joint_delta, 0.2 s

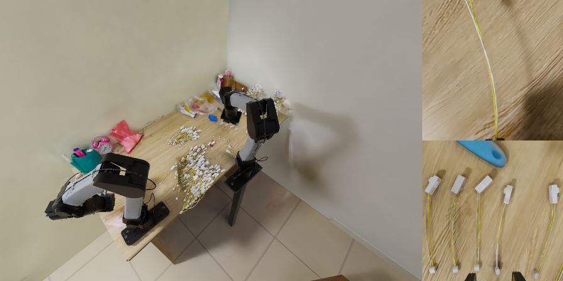R joints -24 78 55 -50 14 38, 271 -338 120, 25 -29 -93, -76 -65 0, 27. L joints 53 71 36 -62 32 95, 138 351 71, 44 -30 -85, -46 -89 7, 5. Camera -354 126 829, 59 -31 -75, -47 -88 0

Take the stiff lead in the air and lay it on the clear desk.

R319471422600452297501 L547576473583505563495
